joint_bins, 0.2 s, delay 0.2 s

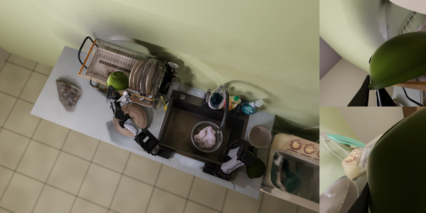R joints -15 117 13 82 73 55, 198 -447 62, 0 -99 -13, -84 7 -53, 14. L joints 67 95 53 65 31 58, 266 626 356, 79 52 32, 43 -10 -90, 14. Camera -6 209 1535, 21 7 -97, 33 -94 0

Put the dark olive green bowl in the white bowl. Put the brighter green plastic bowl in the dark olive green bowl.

129 107 127 106 129 129 0 129 122 143 106 129 127 0
